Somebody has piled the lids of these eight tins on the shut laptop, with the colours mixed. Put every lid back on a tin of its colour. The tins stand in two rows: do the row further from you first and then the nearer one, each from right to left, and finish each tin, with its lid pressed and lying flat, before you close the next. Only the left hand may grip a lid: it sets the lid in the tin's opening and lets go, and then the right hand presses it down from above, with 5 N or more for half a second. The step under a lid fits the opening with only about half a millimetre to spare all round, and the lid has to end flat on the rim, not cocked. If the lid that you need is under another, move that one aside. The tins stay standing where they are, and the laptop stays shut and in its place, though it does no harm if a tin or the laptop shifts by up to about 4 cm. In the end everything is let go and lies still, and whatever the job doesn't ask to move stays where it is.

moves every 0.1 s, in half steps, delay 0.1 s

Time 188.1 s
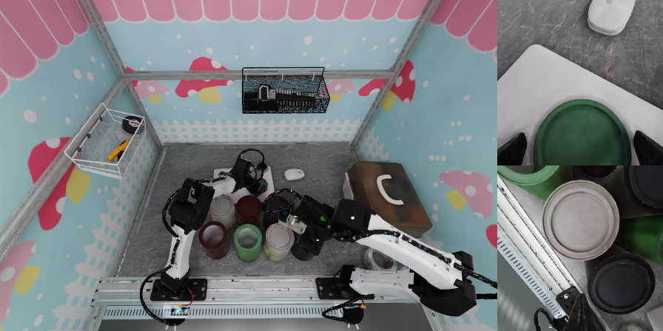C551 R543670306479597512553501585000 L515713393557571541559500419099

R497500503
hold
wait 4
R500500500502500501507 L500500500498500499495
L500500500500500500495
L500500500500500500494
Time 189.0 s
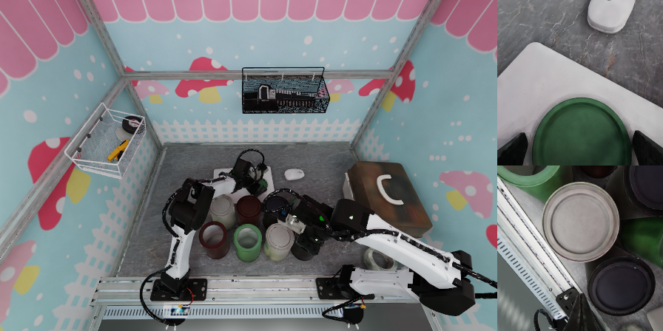C551 R543670307479597512553501585000 L515714393557572541559500419097

L500500500500500500494
L500500500500500500494
L500500500500500500494
L500500500498500499494
L500500500498500499495
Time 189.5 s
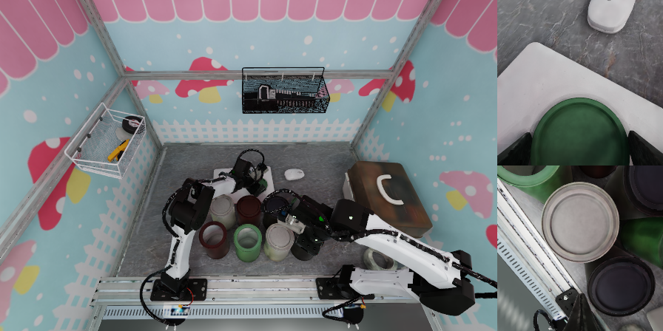C551 R543671307480597512553500585000 L515714393557572541559500419088

L500500500500500500495
R502492511498504499500 L500488500500500500507
R505488521498508499500 L500478500
R509488549495520496500 L502454501
R511490566493528495500 L502428501
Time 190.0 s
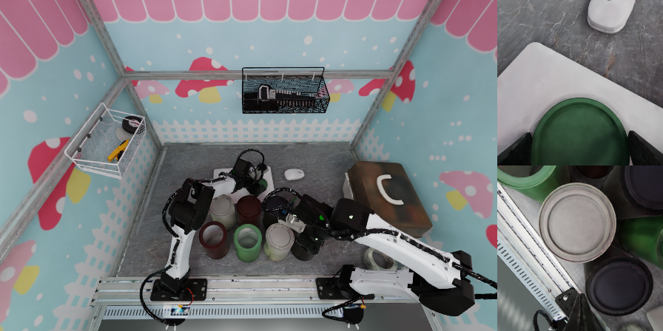C551 R543670309480597513555500583000 L515714393556572541559500419088

R512500573492530493500 L505400504
R512510569492528493500 L508374507
R508508552493520495500 L509354505506500496500
R504504540496514499500 L507344498506500496500
R497498525499506502500 L498354478
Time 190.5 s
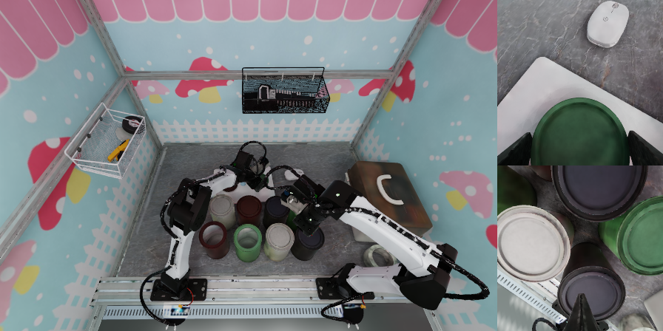C551 R546672321488599512570500571000 L516706394555574538558498419088

R494494515 L489368457
R494492510 L479390434500500500500
R495492509 L471402425501500503500
R495492509 L465420413
R495492509 L462432410499498504500
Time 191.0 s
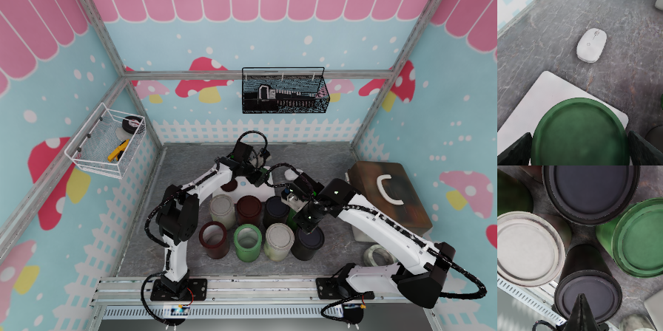C551 R547673323488599513572500569000 L515685386556573539557500418088

R497494507 L462440410499498504500
L463442413499498502500
L462448410499498502500
L463454408499498502500
L463460406499498502500
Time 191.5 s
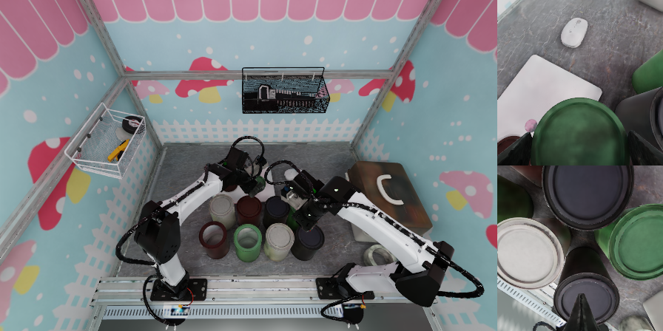C551 R546672324487598513572500569000 L510678370555575537556500417088

L463466406499498504500
L463472408
L463478408497498503500
L461482408
L461482408497496503500
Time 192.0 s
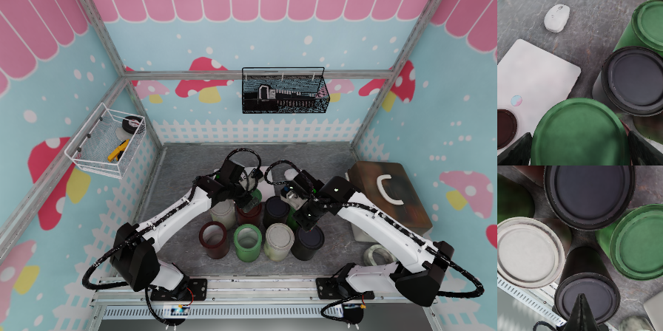C551 R546672324487598513572501569000 L505675352553577534554500416088

L461484408
L461484408499496504500
L460490409499496504500
L457494411498494506500
L458502415496494505500
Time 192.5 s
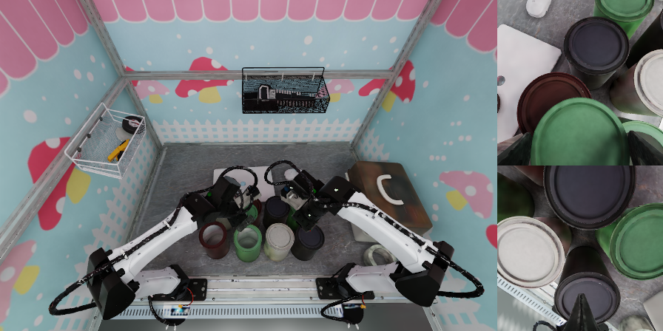C551 R546672324487598512572501569000 L500674333553579532551501414088

L461504425496492505500
L464506443497492503500
L469504454497492503500
L470504462499492502500
L474502466499492502500
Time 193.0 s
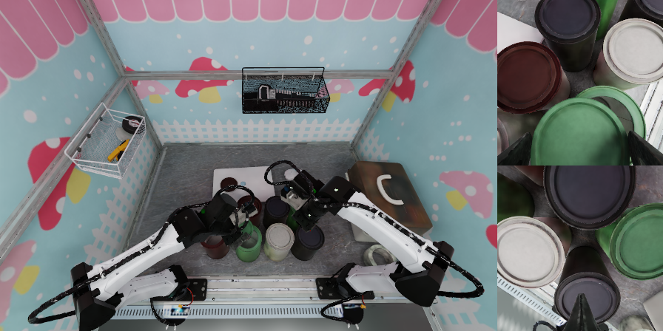C551 R546672324487598512572501569000 L496676320551581530550500414088

L474500473500492500500
L478498479500492500500
L479498483500492500500
L481498484500494500500
L481498484500494500500
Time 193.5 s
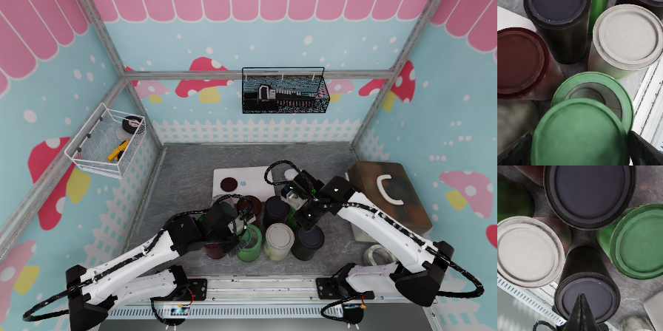C551 R546672324487598512572501569000 L494677315550582529551500414088

L481498482
L482498485
L484496492503494499500
L484494498503494499500
L486494499503494499500
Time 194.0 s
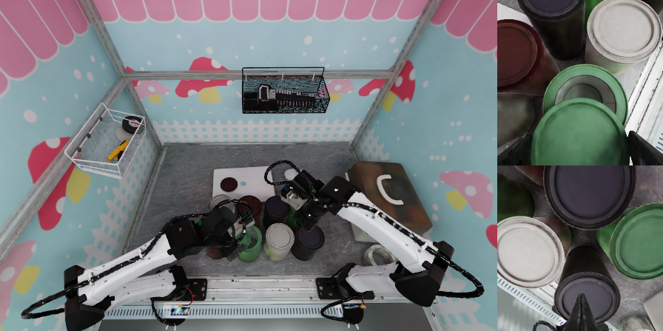C551 R546672324487598512572501569000 L493678312549582529551500414088

L487494499
L487494499
L490494498
L494496500
hold
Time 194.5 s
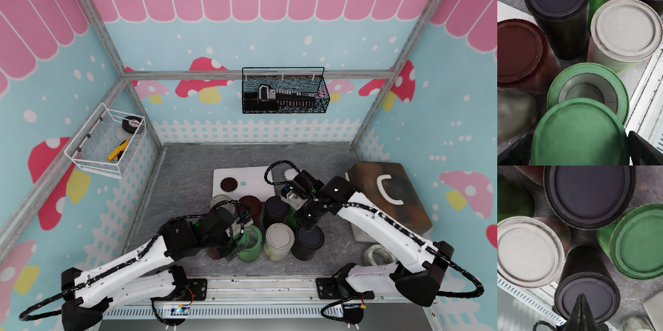C551 R546672324487598512572501569000 L492677312549581531553501415088

hold
hold
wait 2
L508500501500502500509
L514500503497502501500
L528498506497504503500
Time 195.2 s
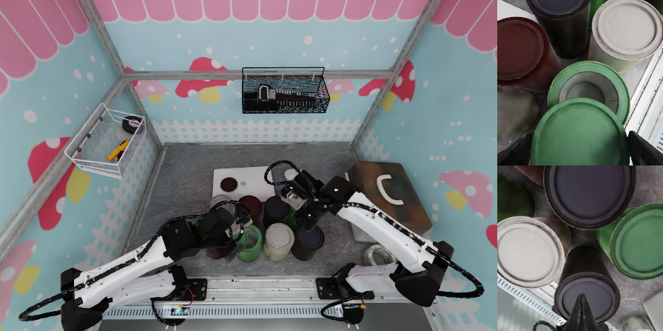C551 R546672324487598512572501569000 L492677312549582531553501415088

L541494510496504505500
L538484508
L537478510501504498500
L532478510
L536480512501504498500
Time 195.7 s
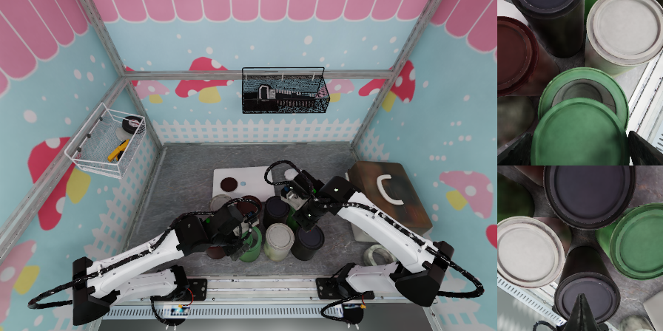C551 R546672324487598512572501569000 L495679313545585527551501414088

L531482510
L527484513
L525486512501502496500
L525484512
L524486509501502496500
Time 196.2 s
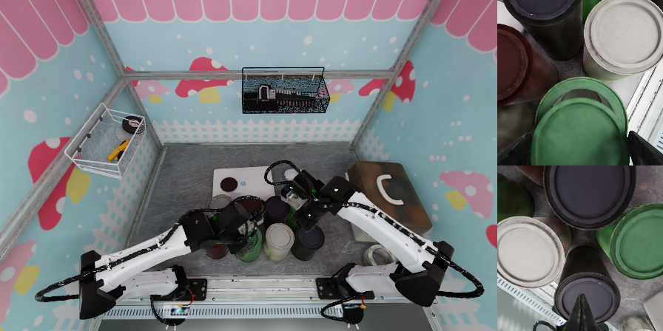C551 R546672324487598512572501569000 L498679314543586526551501414088

L521488508501502496500
L519490507
L519492507501502498500
L517490507
L517488507
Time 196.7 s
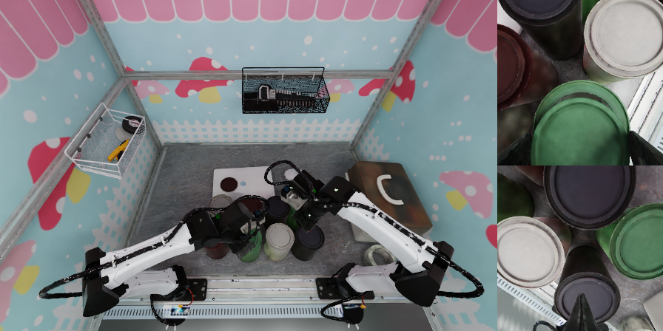C551 R546672324487598512572501569000 L500681315541588525550501414088

L515484506
L515484506502502494500
L515484506502502494500
L515484506502502494500
L513486505
L509490504
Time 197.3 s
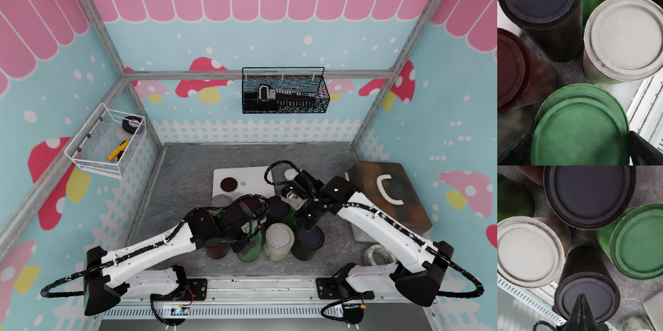C551 R546672324487598512572501569000 L501680315542587525550501414088

L506496502
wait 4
L503500499
L503502497
L503504497
L503506499499500502500
L501512498499500504500
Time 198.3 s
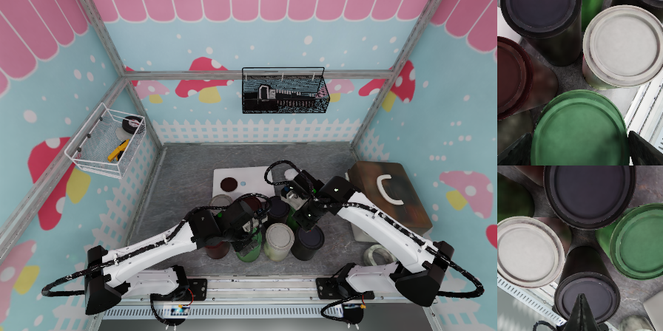C551 R546672324487598512572501569000 L502679316543587526550501413088

L500516500498500506500
L500516500498500506500
L500518500496500505500
L500516500496500505500
L500516500498500506500
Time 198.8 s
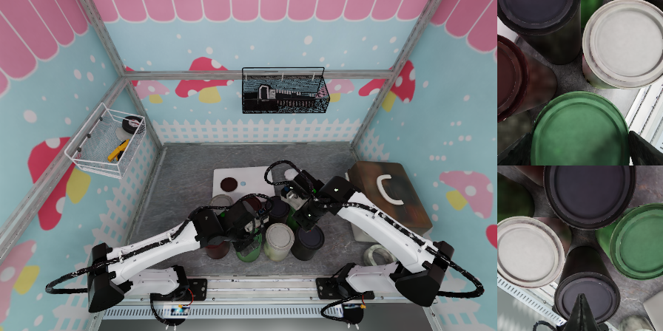C551 R546672324487598512572501569000 L502681316541588524550501413088

L499512497
L497512497
L493512495498498506500
L493512495498498506500
L493512495496498505500
L493512495496500505500
L493512495496500505500
L493510497498498506500
L493510497498498506500
L491510496
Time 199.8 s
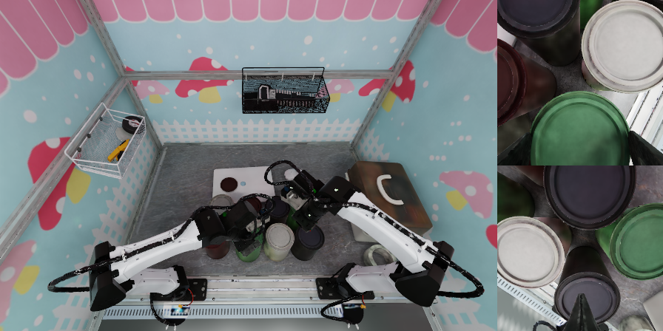C551 R546672324487598512572501569000 L503682316541588524550501413088

L493508495
L493508495
L493506495
L494506498
L494504498
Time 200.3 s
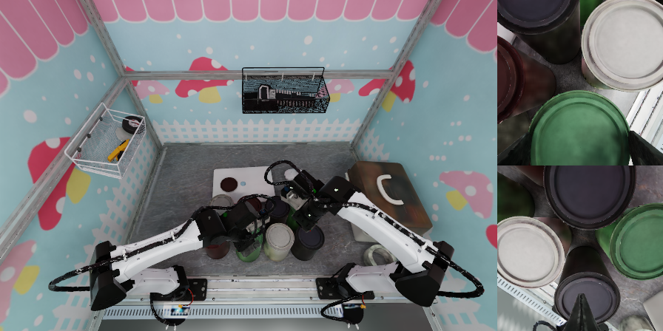C551 R546672324487598512572501569000 L503682316540589524550501413088

L496504499
hold
hold
hold
hold
R500500500500500500490 L500500500500500500514
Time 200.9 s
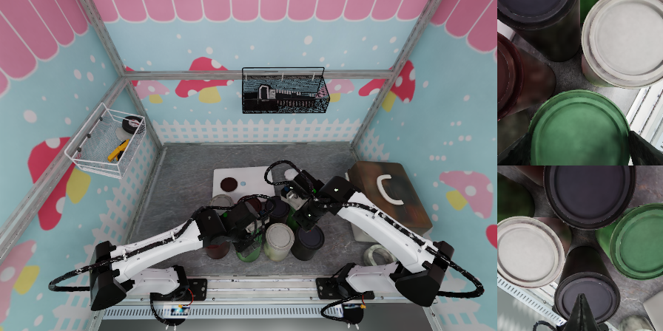C551 R546672324487598512572501569000 L502683315539589523550501413088

L500500500500500500512
L504494501501500496507
L507488505502500494500
L507470505507500488500
L507452505509500482500
L507426505512500479500
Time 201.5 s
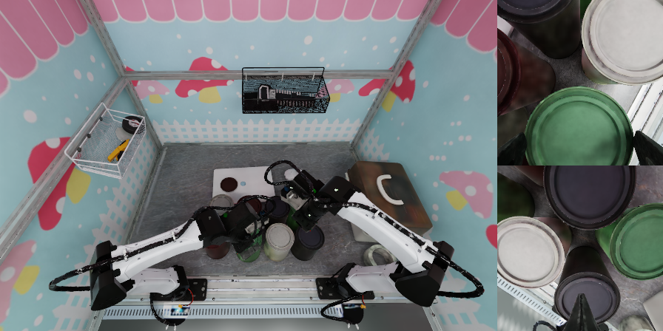C551 R546672324487598512572501569000 L502683315538590523550501413099

L509402505513500477500
L506412517512498481500
L504428529508496484500
L490452548506494490500
L480460567505490491500
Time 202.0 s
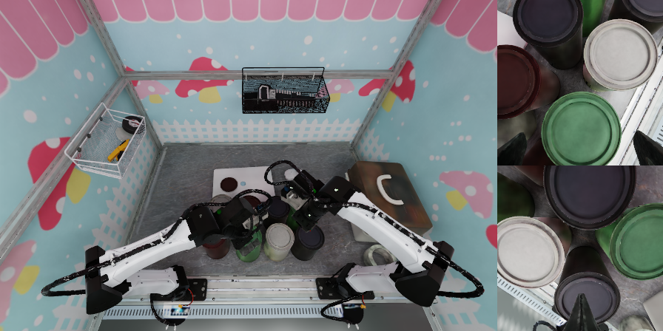C551 R546672324487598512572501569000 L502674317543586527552501414099

L482458579505490491500
L485460582507494492500
L488462581507496492500
L487462583508496490500
L489462584511496489500
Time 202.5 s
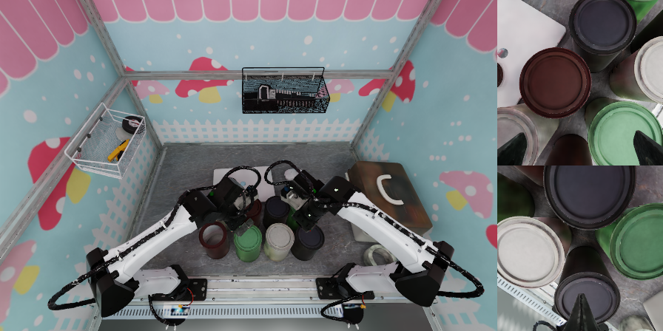C551 R546672324487598512572501569000 L495672332540586531562500421099

L490462586511496489500
R486502497500498500500 L493464590513496490500
R474502494500494500500 L495462595515496489500
R450502491500488500500 L495466597517494489500
R426500486502482501500 L492468598517494489500
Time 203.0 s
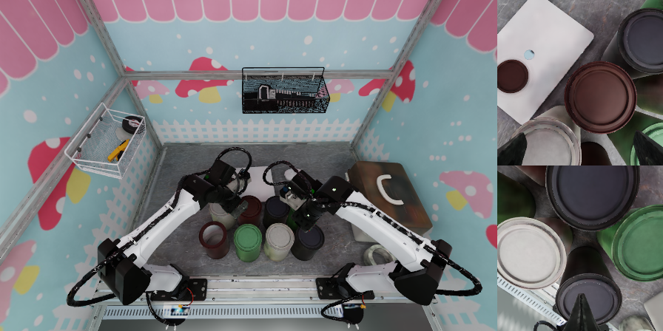C551 R544672324488599511571501570000 L490672347537587534568499427099

R414500484502478501500 L491472600517494489500
R411500485503480503500 L491474601517494489500
R413500486503480503500 L491480601517494489500
R413500488503480503500 L491482601519494490500
R411500487504480501500 L491486601519494490500
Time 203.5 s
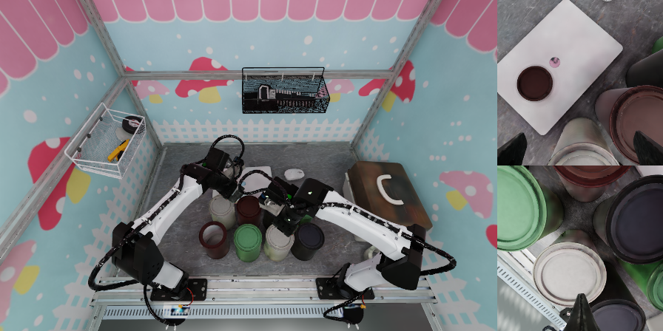C551 R528673320486599509559501581000 L485675363534586537574499433099

R411502485504480501500 L491488601519492490500
R414504484502478501500 L491488601519492490500
R414508484502478501500 L490490603518492492500
R418518485501478498500 L490494603521492491500
R424528481498478495500 L490496603521494491500
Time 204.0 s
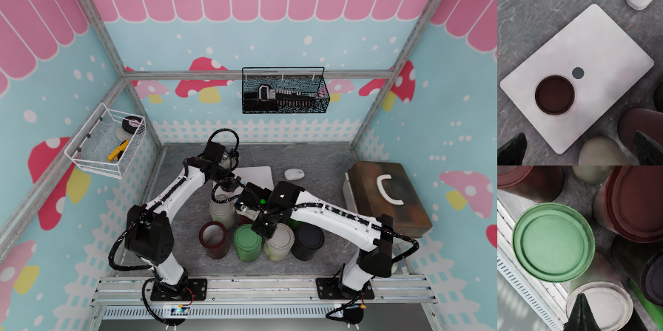C551 R510674317485599507547501588000 L481681378531586541580500440099

R440538483497482492500 L490504597523494492500
R456542485497486490500 L491508595523494492500
R476534489497490492500 L492518581523496492500
R484524492498492495500 L493528568522498493500
R488518493501494498500 L495540545517500494500
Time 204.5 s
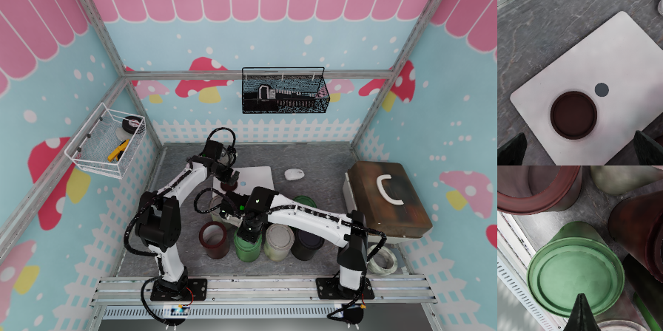C551 R501681315490599504540501591000 L478690390530584546583501444099

R490518494 L495550528512500496500
R500532489497494492500 L496548520510502495500
R513548484494494483500 L496540520510502495500
R525562480490494475500 L495528519510502495500
R532570478488496470500 L497522518510502497500
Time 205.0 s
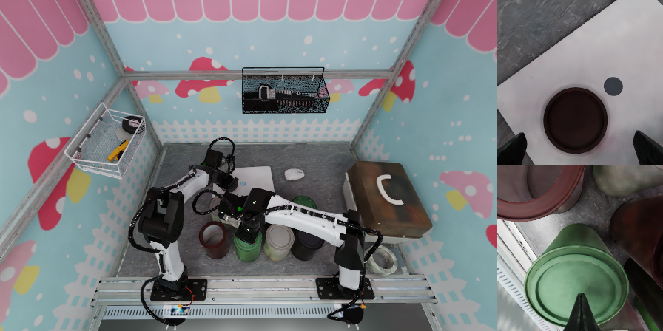C551 R500683316491600503540501592000 L477703390529584545584500445099

R530564477487496472500 L497514514505502498500
R528564479489496474500 L496512509503502499500
R528564479489496474500 L496504509
R530564479489496472500 L498500512
R529564481489496472500 L499496514505502498500
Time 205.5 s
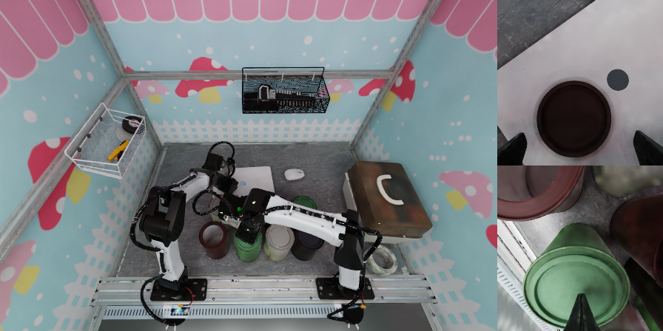C551 R500683316491600503540501592000 L476707388529585544584500445099

R529564481489496472500 L498494516508502497500
R519546484492496482500 L498494516508502497500
R509528488497496490500 L498494516508502497500
R502508490500496496500 L501492515507502498500
R499494491500496500500 L502494511
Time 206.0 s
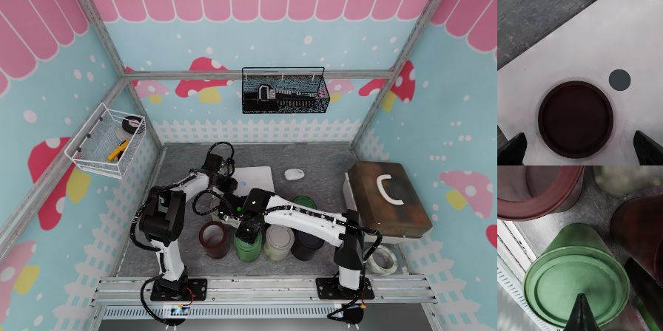C551 R500683316491600503540501592000 L476707389529585545584500445099

R497482492501496503500 L502496507
R497474492502496505500 L502496505
R497468492502496505500 L501496503
R502470490502496505500 L501496503
R502472488502496505500
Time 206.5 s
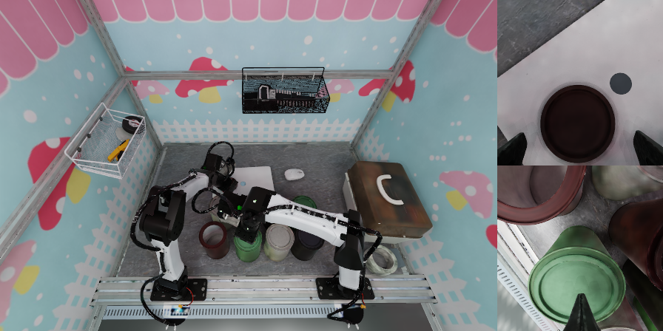C551 R499681316489599504540501592000 L476707390530584546583500444099

R504472489502496505500 L499496502
R504468489503496508500
R504462489503496510500
R504462489505496510500
R502466488503496508500
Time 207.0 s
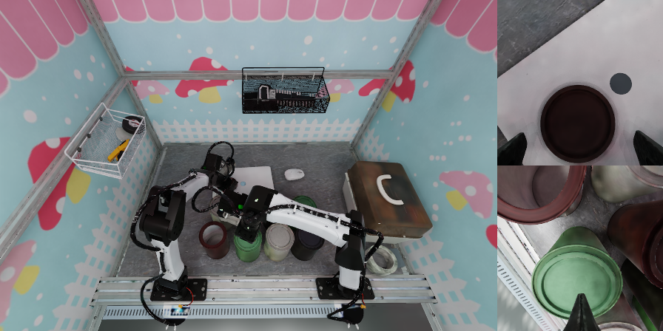C551 R499679316487599505540501592000 L476707390530584546583500444099

R502472490504496506500
R502478490502496505500
R504482489500496504500
R504482489501496503500
R504482489503496503500
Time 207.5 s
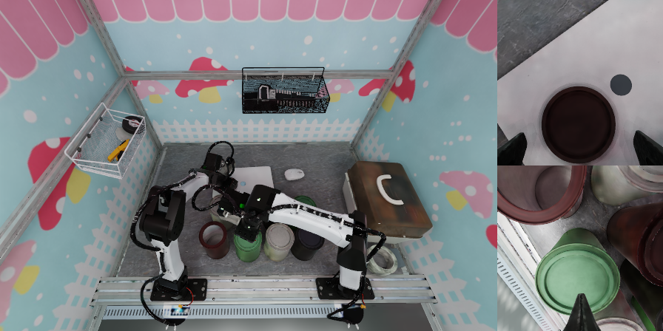C551 R499677316486599505540501592000 L476707390530583546583501445099

R504484491
R503486493
R503494499
hold
R499506502
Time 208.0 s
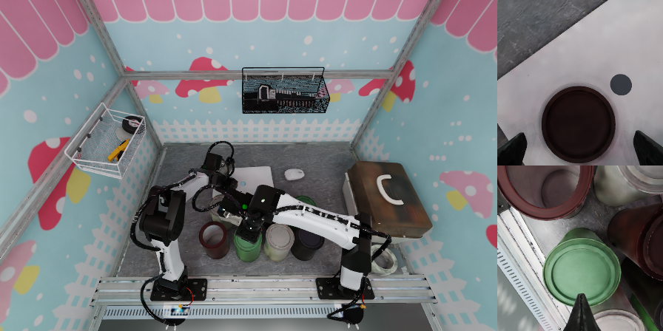C551 R499674314483598506538501592000 L476707390530584546583500445099

R499506502
R499506502
R499506502
R499506502
R500506500
R500506500
R500506500
R510502495 L502506505
R521500491499500502500 L505512510498500499500
R541494484 L507522516496500500500
R553480480502500507500 L507532516495500502500
R546468481504500512500 L505532508495500502500
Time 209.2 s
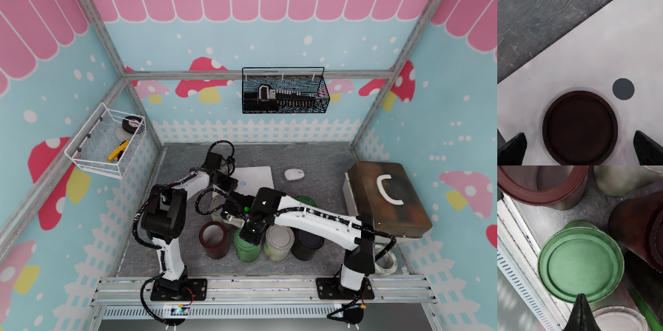C551 R504676313486599506538500593000 L476708392530584546583500445099

R538470485504500512500 L504528501495500502500
R528480489503500510500 L504520501
R525490490502500507500 L505516504497500503500
R521492491 L505516504
R518490492502500507500 L504516501
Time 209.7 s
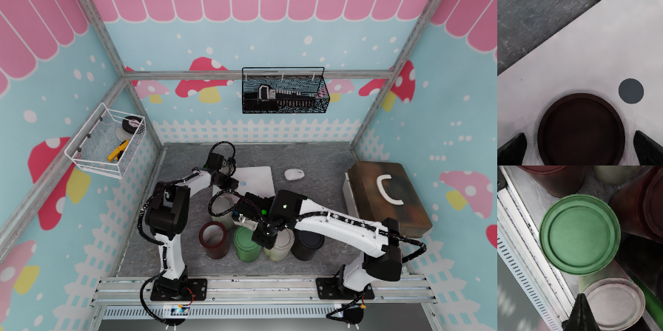C551 R511672310482598507538500593000 L477711393529585543583500445099

R513488494502500507500 L503516497
R513488494 L501516496
R513490494 L501518496
R516492493 L501520496
R513492494 L501518496
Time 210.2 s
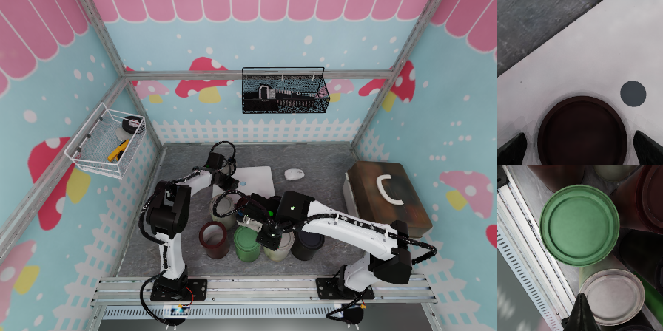C551 R514671309481598508538500593000 L477712393529585543583499445099

R510492495 L503516497
R505494498 L503516497
R505496498 L503514497
R505496498 L501514496
R505496498 L501510496
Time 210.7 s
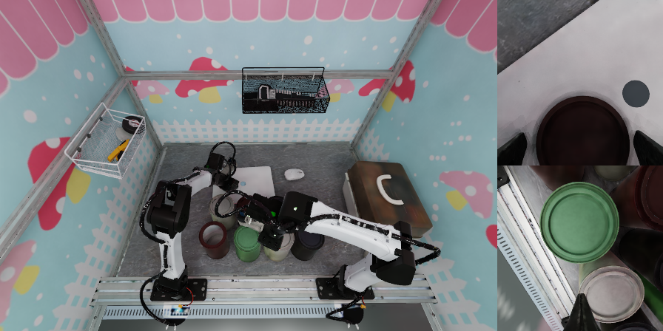C551 R515670309480598508538500593000 L477713394529586543583500445099

R505496498 L501508496
R503498499 L500508496
L500506496
L500504496
hold
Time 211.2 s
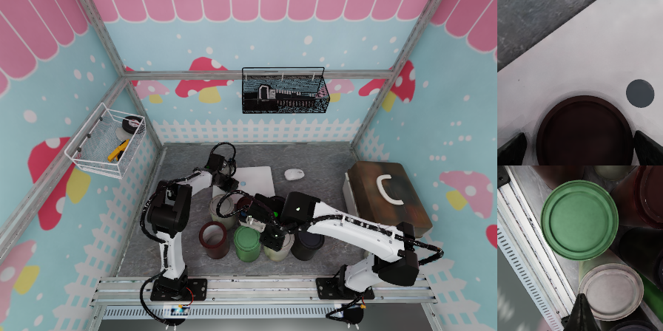C551 R515670308480598508538500593000 L476714394528586543584500445099

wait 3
R500500500500500500507 L501500498497500501495
L501500498497500501495
L501500498497500501494
L501500498497500501494
L501500498497502501494
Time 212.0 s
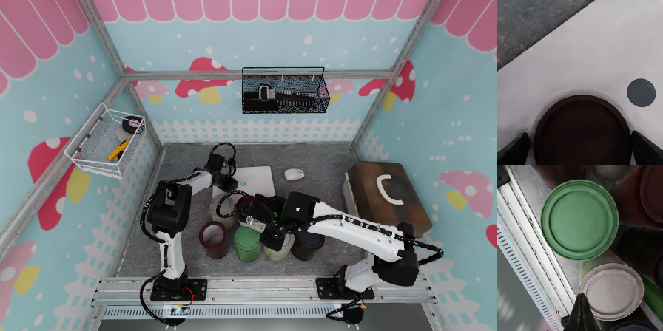C551 R515670308480598508538500593000 L476714394528586543584501445092

L503500499498502499494
L503500499498502499494
L503500499498500499495
L503500499498500499495
R499490502 L503490499500500500507
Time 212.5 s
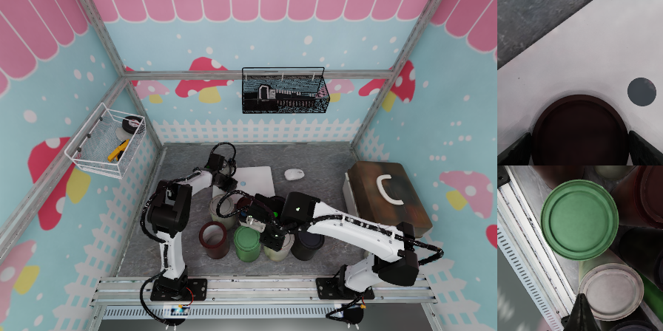C551 R515670308480598508538500593000 L476714393527586542584500445088

R499480504501500503500 L503478499
R494460510502502505500 L502454501
R490440515503504508500 L502428505
R488434525505506510500 L504402512
R488442530503508508500 L504382517508500497500
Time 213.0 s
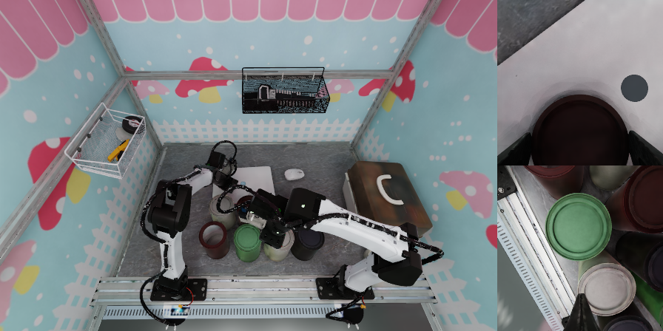C551 R514663310474596510538500592000 L476712393527588539583499445088

R488464536503510508500 L503372510508500497500
R483476543505512508500 L502368501508500497500
R484490537503510508500 L497370480508500497500
R478494534505508510500 L493374463507500498500
R478496524503504508500 L488384444
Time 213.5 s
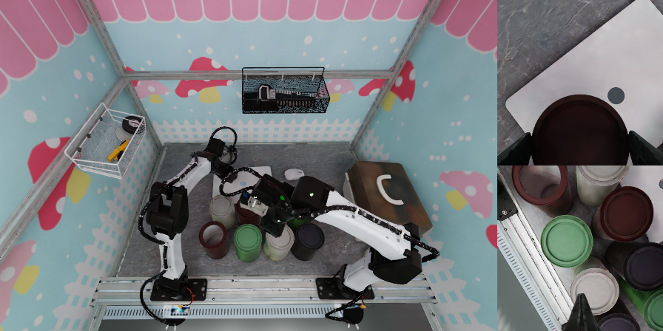C551 R513656315469594515544500590000 L477697395527588539583499445088

R481498516502504505500 L485392434504500500500
R485500511 L480406424
R487502510 L479420417
R487502510 L477440410504500501500
R487502510 L476454407
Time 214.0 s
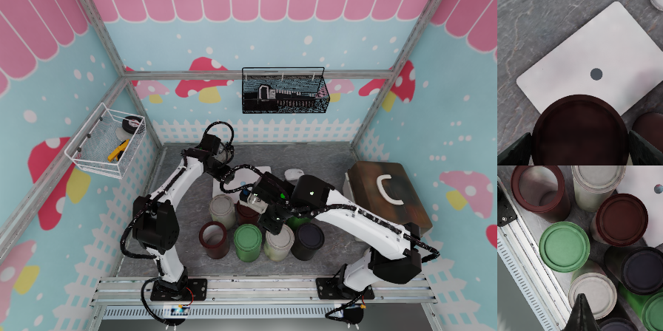C551 R512656317467593516545500589000 L475680382527588538582499443088

R488502508 L476464407501498503500
R492498505 L474470406501498503500
R495494502 L473472408501498503500
R499494502 L473476408
L473480408503496503500
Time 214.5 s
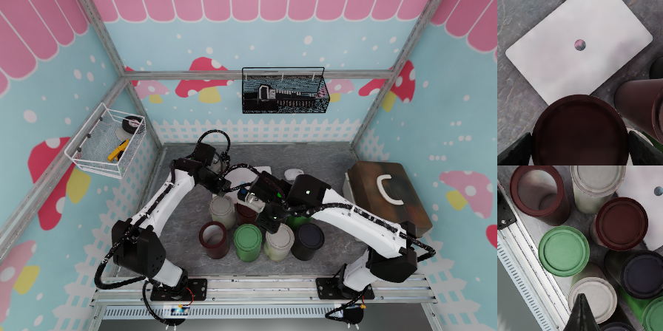C551 R510656319467593517545500589000 L472676363526590534581498442088

L474484406503496503500
L473486408503496503500
L472490407501496503500
L471494409500494504500
L473498410500494504500
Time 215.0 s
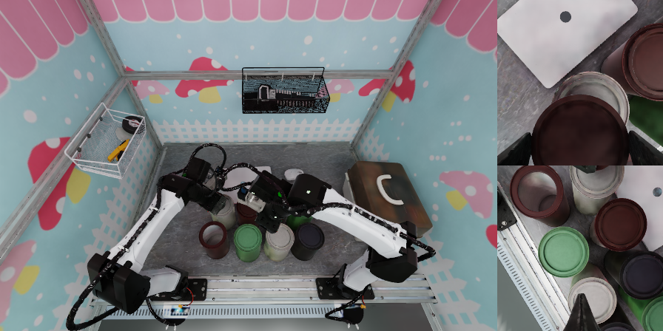C551 R510656319467593517546500589000 L469674345525591533580499441088

L472502407500494504500
L472504407500494504500
L470506411500494504500
L472508423499494504500
L474510439499492502500
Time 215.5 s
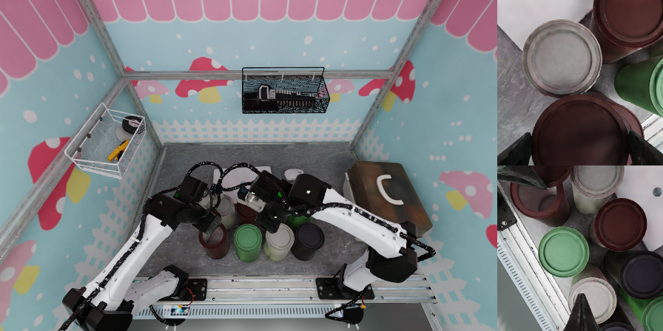C551 R510656319467593517546500589000 L466674328524592531579500439088

L478512451501492503500
L479512460501492503500
L481510467501492503500
L482506474504492501500
L485506479504492501500
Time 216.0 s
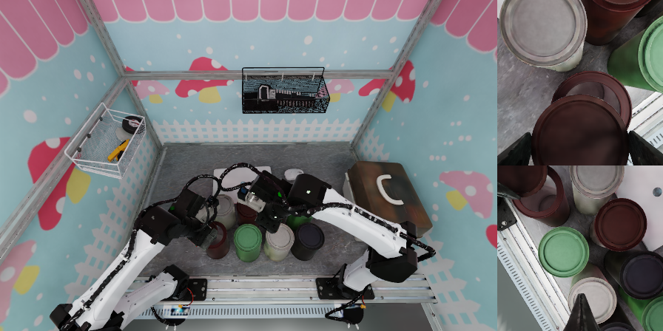C551 R510656319467593517546500589000 L464675317523593528579499439088

L487506484504492500500
L486506486504492500500
L488508487504494500500
L489506485504494501500
L489506489506494500500
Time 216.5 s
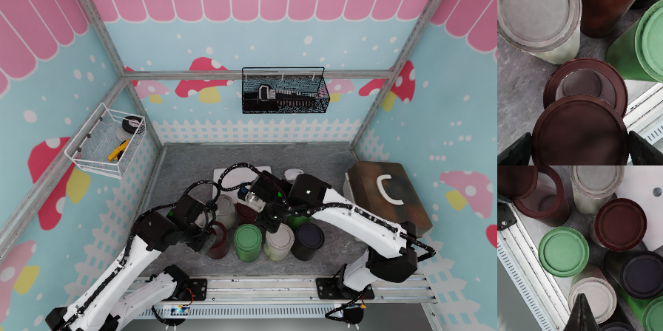C551 R510656319467593517546500589000 L463676313522594527580499440088

L489504496506494500500
L489504500506492500500
L490502503506494500500
L492502503506494500500
L492502503506494500500
